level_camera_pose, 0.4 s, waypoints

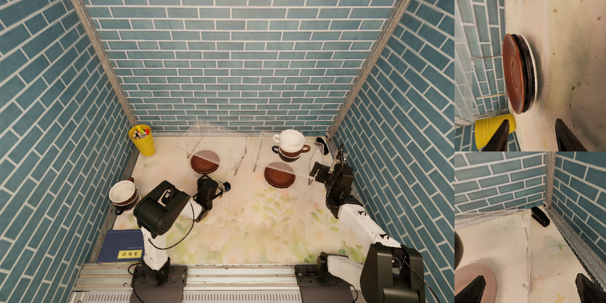R 430 700 506, 27 37 89, 94 8 -32, 96. L -102 843 530, -9 41 91, 8 91 -41, 48. Camera 892, 0 76 65, 100 0 0
R608675376527537589594508468096 L474711382491541591508591459048

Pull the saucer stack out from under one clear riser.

L475711386490540591505592460047
